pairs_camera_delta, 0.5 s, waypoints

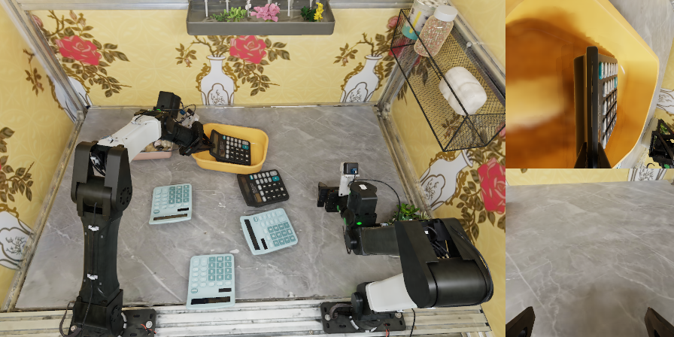R 249 53 895, -7 -47 88, 100 0 7, 93. L -135 -73 959, 69 22 69, 69 -50 -53, 7. Camera 829, 2 -57 -82

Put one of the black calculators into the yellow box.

L: position x=+0 y=+1 z=+0 rotation rx=-0.2 ry=-0.6 rz=+0.2 grip=+27
